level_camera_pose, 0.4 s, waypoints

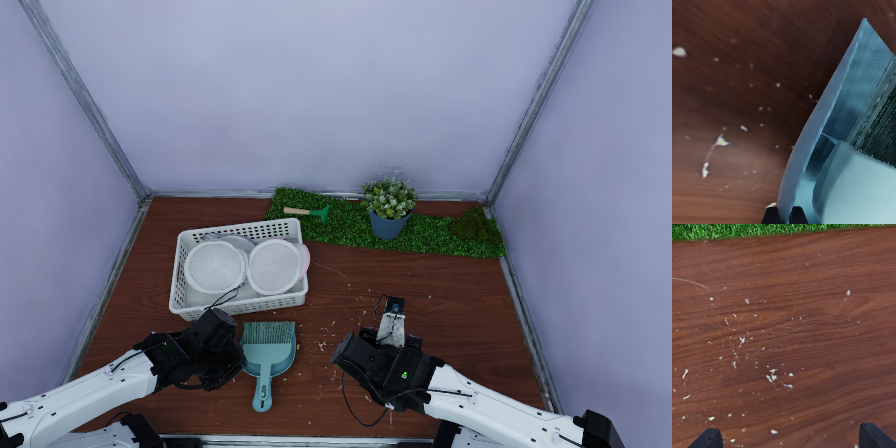R 113 747 308, 16 65 74, 98 -1 -20, 73. L -214 851 281, 32 92 24, 75 -40 53, 7. Camera 907, 0 77 63, 100 0 0
R528687327516565574598499480073 L447713320532592524575460553007

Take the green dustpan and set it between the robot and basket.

R536687338518567572597499476078 L445717320535590524574457552000
